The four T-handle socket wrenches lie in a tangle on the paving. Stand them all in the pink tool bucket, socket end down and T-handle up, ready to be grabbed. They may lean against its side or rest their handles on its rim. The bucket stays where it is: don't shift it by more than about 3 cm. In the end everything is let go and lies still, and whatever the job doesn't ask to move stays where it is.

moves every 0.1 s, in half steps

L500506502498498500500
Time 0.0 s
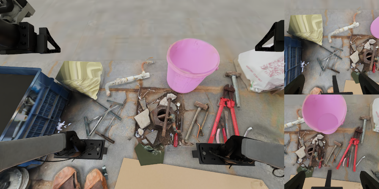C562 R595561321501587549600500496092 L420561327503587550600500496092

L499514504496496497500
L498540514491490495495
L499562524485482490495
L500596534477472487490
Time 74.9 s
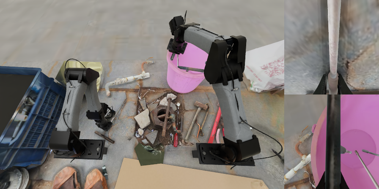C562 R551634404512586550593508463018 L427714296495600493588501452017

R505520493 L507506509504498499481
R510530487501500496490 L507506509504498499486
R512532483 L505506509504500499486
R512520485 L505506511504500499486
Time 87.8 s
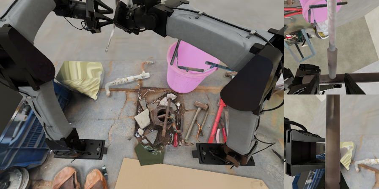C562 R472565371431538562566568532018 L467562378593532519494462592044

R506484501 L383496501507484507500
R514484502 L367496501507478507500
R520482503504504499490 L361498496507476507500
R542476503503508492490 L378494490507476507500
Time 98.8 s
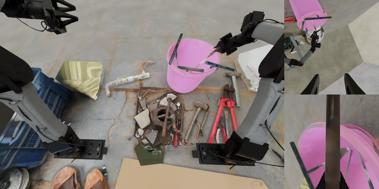C562 R610626398480581556549558435018 L435556374585534540476458588044

R496506499 L499506504
R496504499 L499508504
L499506504
L499506504
L499506504
R498504500 L499506504
R498506500 L499506504
R500518500501498496490 L499506504
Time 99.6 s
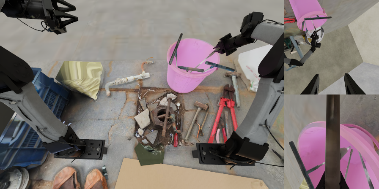C562 R610627397479581555549558434018 L435557374585534540476458588044

R502528498 L499506504
R503538496499498494490 L499506504
R501546490497498494490 L499506504
R501544490497498494490 L499506504
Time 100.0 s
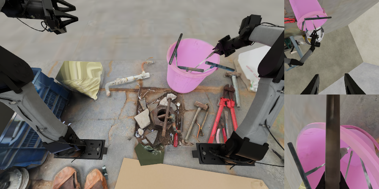C562 R610630398480580556549558435018 L435557374585534540476458588044

R501536490497500494490 L499506504
R501526494497500494490 L499504504
R501520494497498494490
R501516496499498494490
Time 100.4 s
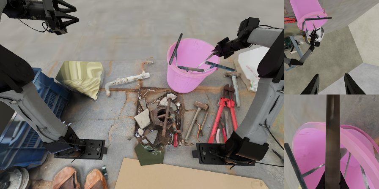C562 R610632397480580556549558435018 L434558375585534539476459588044

R499516496
R499516496
R499516494497498496490
R501514496497498496515
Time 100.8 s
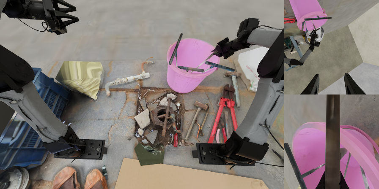C562 R610633397480580556549558435019 L434557375585534539476459588044

R499512496497498496515
R501512496499498496513
R501512496
R499512496
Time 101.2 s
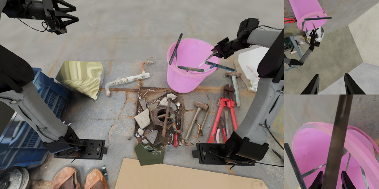C562 R610633398480580557550558435032 L434557375585534539476459588044

R499512496
R499514494
R499514494
R501510492
R503506490497498496500
R512492485497498496500
R521476481
R532450468
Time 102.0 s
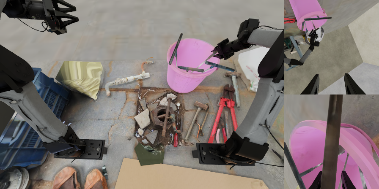C562 R611634395479582554550556434032 L434557375585534539476459588044

R543418465503500494500
R542386455507500493500
R537366448511500491500
R519372434511498491500
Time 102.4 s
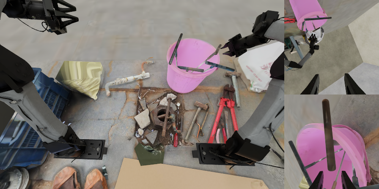C562 R617623389480582554549556433032 L434557375585534539476459588044

R501394417505496493500
R489428418501496496500
R487448426
R491468444
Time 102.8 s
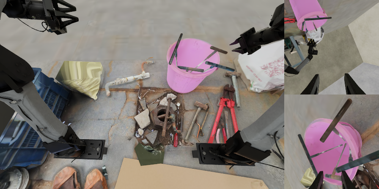C562 R617607378481580556550557435032 L434557375585534539476459588044

R494478457
R496488471
R497494477
R496494481
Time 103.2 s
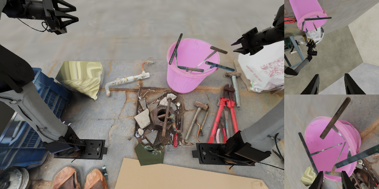C562 R616606375481580556550557435032 L434557375585534539476459588044

R496494481
R498494482
R498494482
R498492482
R498492482
R498492482
R498492482
R498492482
R498492482
R498492482
R498492484
R500492488
R501496492
